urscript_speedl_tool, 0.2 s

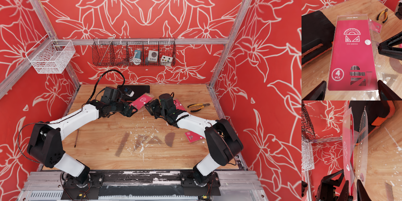R -26 665 551, -68 42 61, 31 91 -28, 14. L -120 669 544, 56 66 50, 74 -14 -66, 80. Camera 848, 0 74 67, 100 0 0

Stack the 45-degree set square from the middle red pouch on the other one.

speedl(in_tool([0.000, -0.007, 0.016, 0.01, 0.00, 0.00]), a=5) # right
rq_move(217) # right
speedl(in_tool([-0.005, -0.007, 0.002, 0.03, -0.02, -0.02]), a=5) # left
rq_move(148) # left
